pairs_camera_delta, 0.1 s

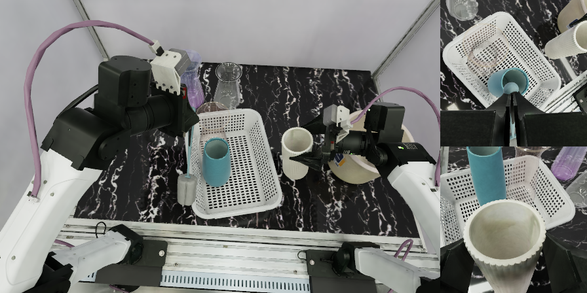R 198 -5 642, -94 -10 31, 23 -89 39, 76. L -58 -65 547, 61 -30 74, 79 34 -51, 1. Camera 810, 2 -45 -89

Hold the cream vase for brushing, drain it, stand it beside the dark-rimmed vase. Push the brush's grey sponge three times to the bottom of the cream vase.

R: position x=+0 y=+0 z=+0 grip=-41 | L: position x=-17 y=+11 z=+41 rotation rx=-7.8 ry=-3.5 rz=+1.7 grip=-1
